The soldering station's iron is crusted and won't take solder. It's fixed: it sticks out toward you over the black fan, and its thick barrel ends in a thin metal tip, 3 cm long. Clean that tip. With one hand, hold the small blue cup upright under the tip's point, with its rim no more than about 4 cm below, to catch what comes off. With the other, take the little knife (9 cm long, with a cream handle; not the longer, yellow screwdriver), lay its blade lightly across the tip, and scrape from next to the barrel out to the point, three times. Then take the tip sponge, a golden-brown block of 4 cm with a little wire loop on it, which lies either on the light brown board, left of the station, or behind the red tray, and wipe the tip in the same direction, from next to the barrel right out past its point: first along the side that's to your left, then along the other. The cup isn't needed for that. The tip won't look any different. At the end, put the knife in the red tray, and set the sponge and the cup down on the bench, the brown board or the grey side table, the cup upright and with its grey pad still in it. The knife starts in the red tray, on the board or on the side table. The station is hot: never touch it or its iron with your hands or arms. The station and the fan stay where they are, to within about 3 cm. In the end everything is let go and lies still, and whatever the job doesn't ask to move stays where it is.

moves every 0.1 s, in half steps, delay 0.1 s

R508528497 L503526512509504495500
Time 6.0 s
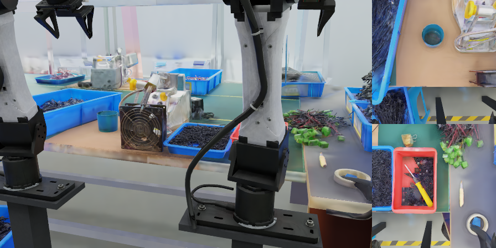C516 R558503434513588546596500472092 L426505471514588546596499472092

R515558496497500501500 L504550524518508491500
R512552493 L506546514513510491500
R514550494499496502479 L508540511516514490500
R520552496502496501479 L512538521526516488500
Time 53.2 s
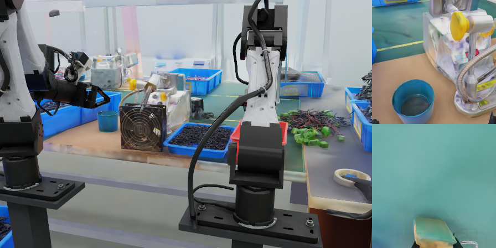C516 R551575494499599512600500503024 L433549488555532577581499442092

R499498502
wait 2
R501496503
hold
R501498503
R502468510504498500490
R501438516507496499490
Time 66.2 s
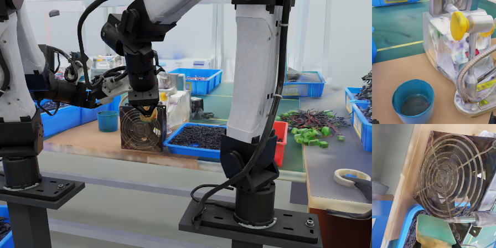C516 R475548445499581559488441580022 L433549488555532577581499442092

R510490516507492495490
R510492516507494495490
R510496516505494494490
R509498509504496493490
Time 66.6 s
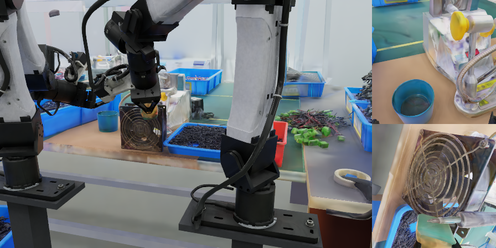C516 R475547448498579562485439578022 L433549488555532577581499442092

R509500504503496495490
R508502502
R509502500
R510504498
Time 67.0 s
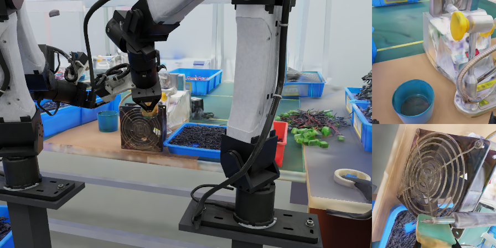C516 R475547449498578562483438577022 L433549488555532577581499442092

R510504498
R508504497
R508504497
R508504497
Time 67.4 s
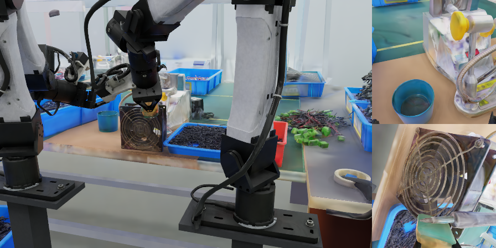C516 R476547449498578562482438577022 L433549488555532577581499442092

R508504497
R506502496
hold
R501496498
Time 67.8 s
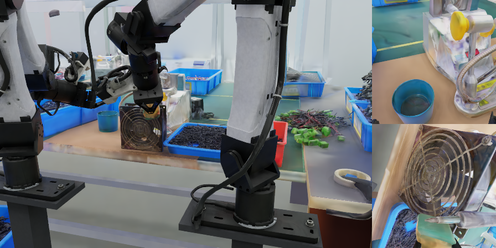C516 R477548449499578562482439577022 L433549488555532577581499442092

R500494500
R500496500
hold
hold
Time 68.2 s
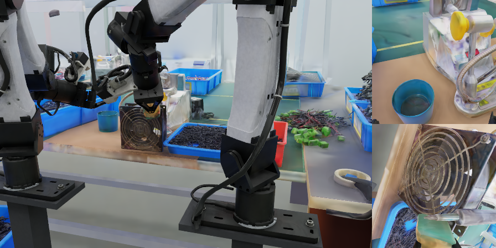C516 R477547449499578563482438577022 L433549488555532577581499442092

hold
R482496496501498503490
R466492492504494506490
R465492494505494509490
R467490495505496509490
R478494491502498505490
R482498487498498504490
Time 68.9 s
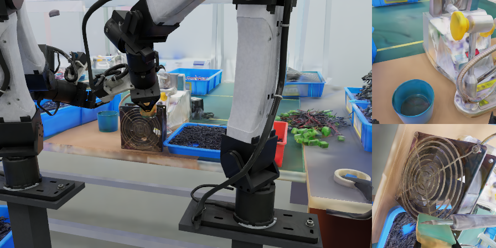C516 R474546449497577564482436575022 L433549488555532577581499442092

R480496477497498505490
R478494467494498508490
R477498460492498507490
R476504457489498508490
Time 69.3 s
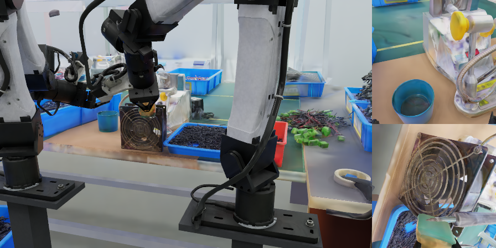C516 R474546446497577564482437576022 L433549488555532577581499442092

R478508458488500505490
R481510457488502505490
R482510460488502505490
R484508461490502506490
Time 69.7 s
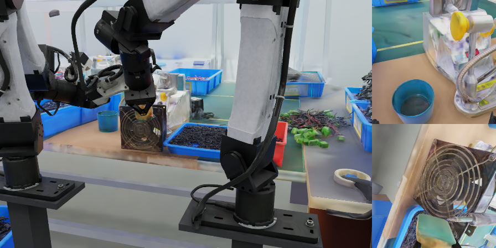C516 R472547440497580560482441579022 L433549488555532577581499442092

R489482468496504509490
R492456471502506510490
R521460479497514512490
R544470488494520513490
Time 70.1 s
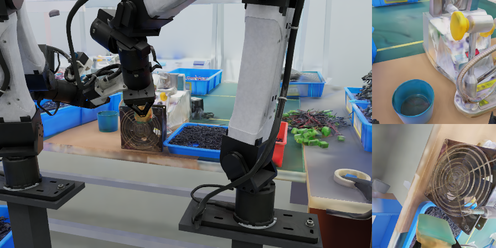C516 R476544434499582558486443581022 L433549488555532577581499442092

R563482491489524513490
R549496491488520512490
R553510488484518510490
R562516486481518511490
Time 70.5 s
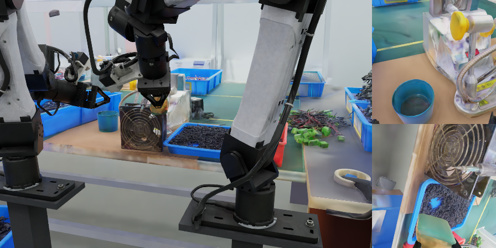C516 R485541434501583556498444583022 L433549488555532577581499442092

R577516484480520510490
R549510486484514510490
R544510488484512510490
R555514487483514512490
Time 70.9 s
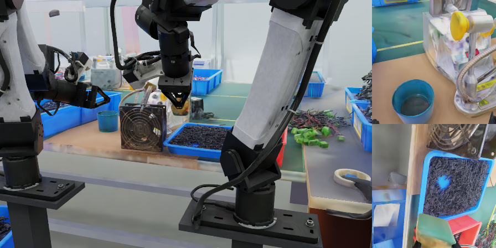C516 R497541434504586551511449585022 L433549488555532577581499442092

R571514488483518512490
R571510488484518514490
R569510487482516514490
R567512486481514515490
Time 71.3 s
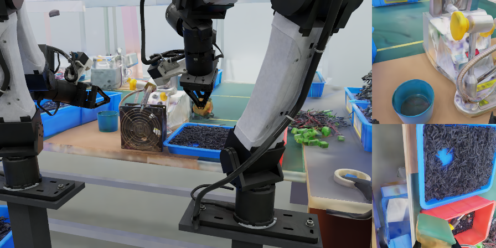C516 R512541434508589546527454585022 L433549488555532577581499442092

R564504491485514517490
R561498499487514518490
R560492505489512517490
R530488508495504515490
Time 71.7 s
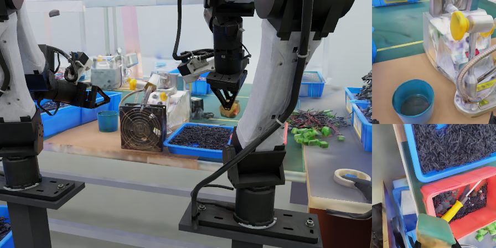C516 R527542433509592538543462582022 L433549488555532577581499442092

R531488510495504515490
R545494509492508516490
R563496508489514517490
R536496509493506514490
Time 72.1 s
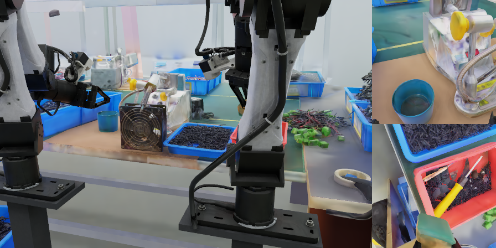C516 R538542432509594534553467578022 L433549488555532577581499442092

R536498513495506515490
R548502512494510517490
R565506512492516516490
R565512514494516517490
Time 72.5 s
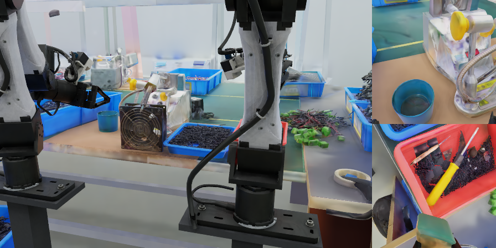C516 R549543432508595529563473573022 L433549488555532577581499442092

R565516518494518517490
R565518521496518518490
R567524522496520518490
R567530522497522516490
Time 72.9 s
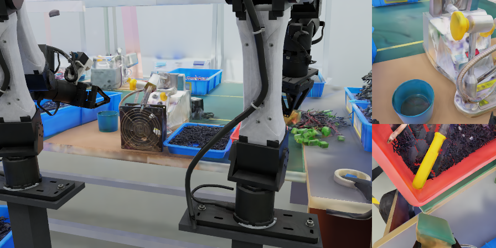C516 R562548432506597522575481564022 L433549488555532577581499442092

R566532524497522516490
R562538524497522516490
R564542524498524517490
R562548524497526519490
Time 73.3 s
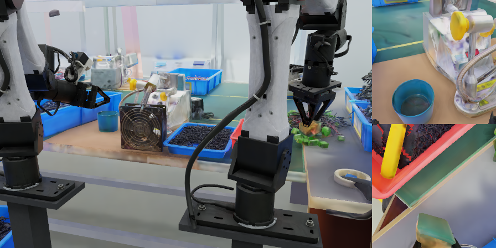C516 R573555433503599516583489554022 L433549488555532577581499442092

R541532520499518515490
R534534521500514513490
R531536524502512510490
R533542523501514512490
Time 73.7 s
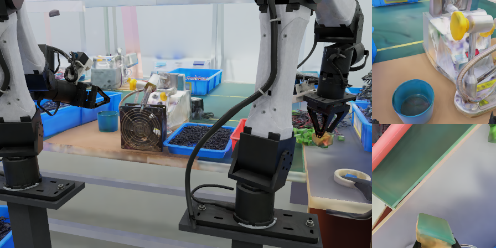C516 R581561433500599513588493547022 L433549488555532577581499442092

R524542519501512512490
R513534515502508510490
R502528514502506510490
R493526510502504510490
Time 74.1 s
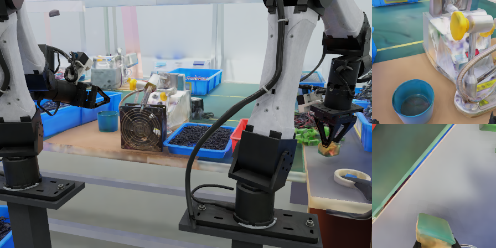C516 R584566434499599512590496543022 L433549488555532577581499442092

R490528506501504512490
R486532502500502513490
R481536497497502514490
R481538497497502514490
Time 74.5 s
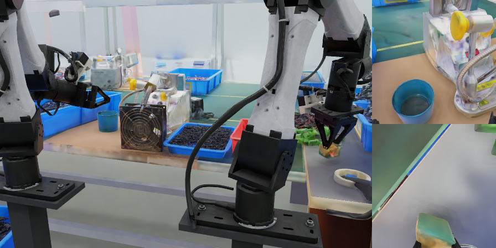C516 R584568434499599512591495542022 L433549488555532577581499442092

R481534497498502513490
R485528499498502513490
R484524501498502513490
R486522502499502511490
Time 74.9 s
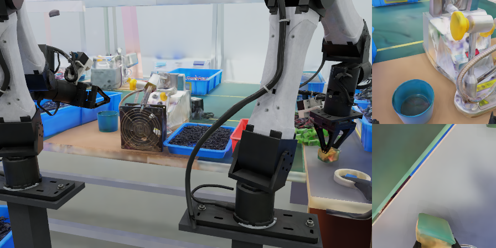C516 R584570433499599512591496542022 L433549488555532577581499442092

R486520502499502511490
R486520502499502511490
R488520503499502511490
R488516503499502511490
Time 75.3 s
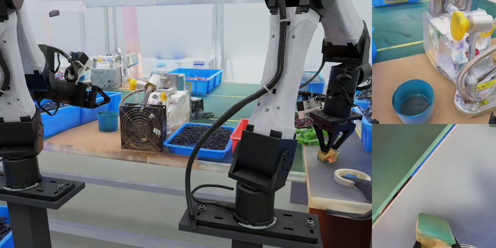C516 R583571433497599511591498542022 L433549488555532577581499442092

R492510503501500507490
R495504502
R496502500
hold
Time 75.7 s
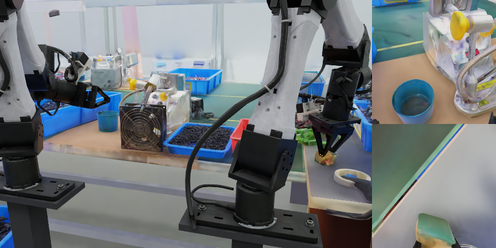C516 R582572434495599512591500541022 L433549488555532577581499442092

hold
hold
hold
R501502498500500500531
R501502498500500500531
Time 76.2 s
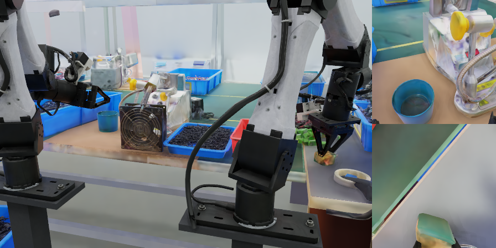C516 R582572434494599512591501541028 L433549488555532577581499442092

R501500498498500499523
hold
R504496502
R504496502
